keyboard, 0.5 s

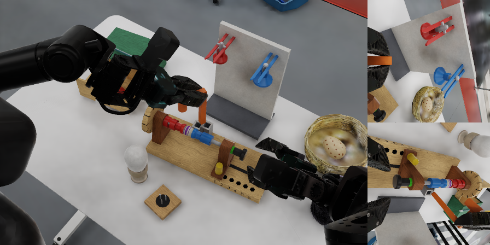R 163 848 516, -42 59 69, 38 -57 72, 46. L 41 775 644, 71 60 36, 47 -2 -88, 14. Camera 967, 0 81 59, 100 0 0

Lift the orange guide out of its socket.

L> d4 s1 e19 x14
